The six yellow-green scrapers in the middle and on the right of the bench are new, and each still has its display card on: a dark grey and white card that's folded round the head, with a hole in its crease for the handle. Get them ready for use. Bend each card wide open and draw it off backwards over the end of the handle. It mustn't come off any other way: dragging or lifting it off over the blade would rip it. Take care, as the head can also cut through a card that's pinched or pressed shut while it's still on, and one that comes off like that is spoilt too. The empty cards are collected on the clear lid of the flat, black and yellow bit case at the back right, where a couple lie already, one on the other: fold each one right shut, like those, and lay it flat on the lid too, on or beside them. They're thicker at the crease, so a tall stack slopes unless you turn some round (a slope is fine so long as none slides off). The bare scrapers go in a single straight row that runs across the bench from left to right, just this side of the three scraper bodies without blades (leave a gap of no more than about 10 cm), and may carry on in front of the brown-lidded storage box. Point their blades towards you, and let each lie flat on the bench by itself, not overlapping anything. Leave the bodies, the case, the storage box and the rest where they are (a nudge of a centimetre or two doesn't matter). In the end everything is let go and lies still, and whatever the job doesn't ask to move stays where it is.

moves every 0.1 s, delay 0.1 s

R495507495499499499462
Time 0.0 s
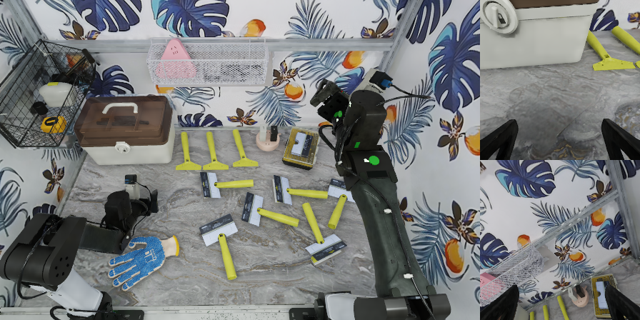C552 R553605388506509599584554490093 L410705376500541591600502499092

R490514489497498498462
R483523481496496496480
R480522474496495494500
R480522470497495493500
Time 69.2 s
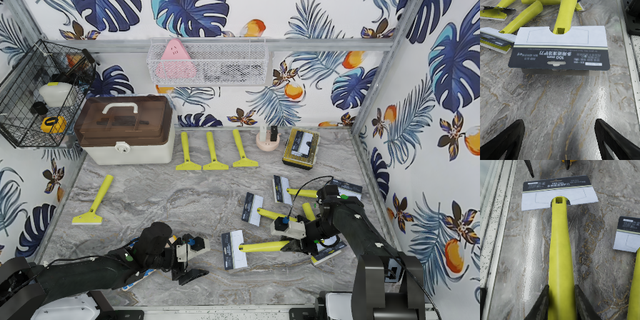C552 R526700324433574495499506600027 L469708318579559519524500403078

R504526504508499496490
R504517507507499496490
R504515508506500497490
R503513508505500497490
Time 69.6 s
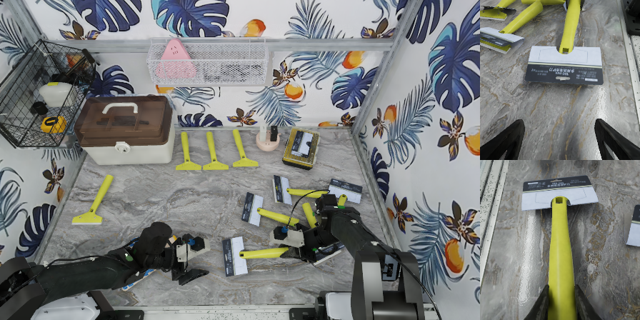C552 R526707324433575498499502600027 L469708318579559519524500403078

R502515504504500497490
R501513504503500497490
R501510504503500497490
R502509505503500497490
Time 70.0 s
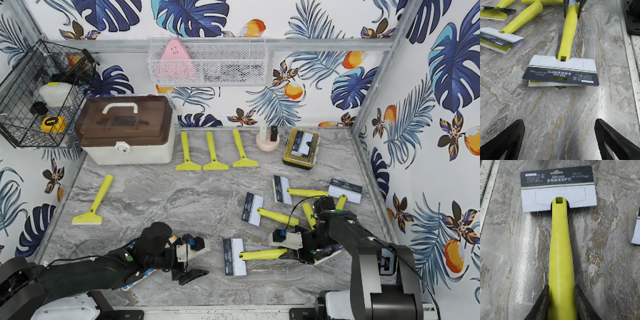C552 R526711324433575498499502600027 L469708318579559519524500403078

R502508504503500497490
R502509503502500497490
R501508502502500497490
R502506502502500497490
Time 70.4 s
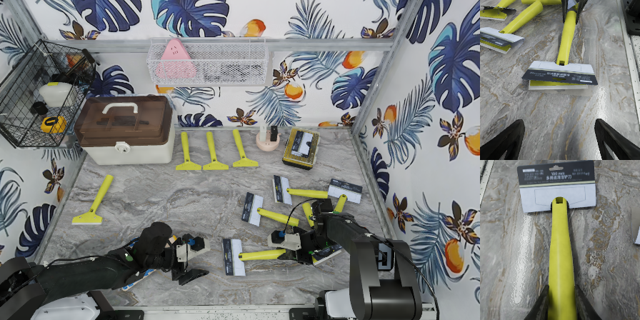C552 R525714325433574499498500600027 L469708318579559519524500403078

R504504501501501496490
R505503501501501496490
R505503501501501496490
R505503501501501496490
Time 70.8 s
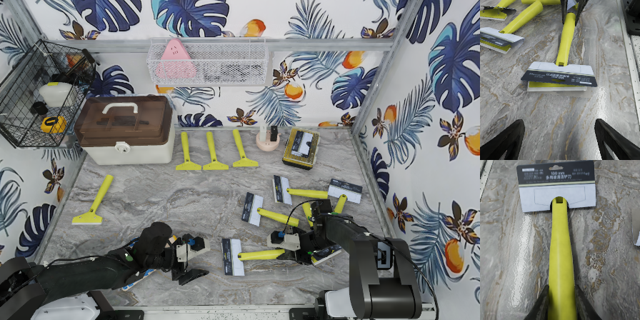C552 R524714325432574499498500600027 L469708318579559519524500403078

R505503501501500495490
R505503501501500495490
R505503502501500495490
R506503501501500495490
R506503501501501495490
R506502501501500495490
R506502502501500495490
R506502501501500495490
R506502502501500495490
R506502501501500495490
R506502501501500495490
R506502502501500495490
R506502501501500495490
R506502502501500495490
R506502502501500495490
R506502502501500495490
R506502502501500495490
R506502502501500495490
R506502502501500495490
R506502502501501495490
R504501501501500496490 L505505502500503500500
R503501501501500496490 L511510504500506500500
R502501501501500496490 L520516508500509499500
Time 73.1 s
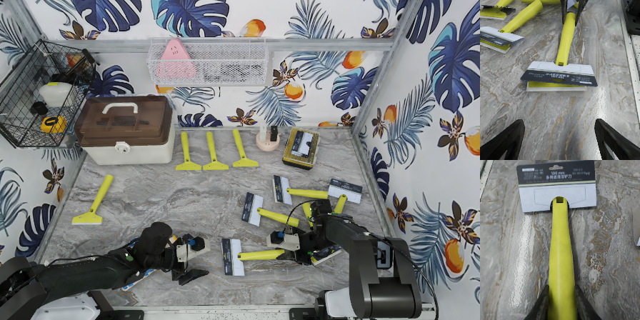C552 R524714325432574499498500600027 L469709318578560518524499403078

R501501501501501497490 L529514513502512497500
R501501501501501497490 L535502515504511494500
R502502501501500497490 L537493513506508493500
R502502501502500497490 L532490507505505494500
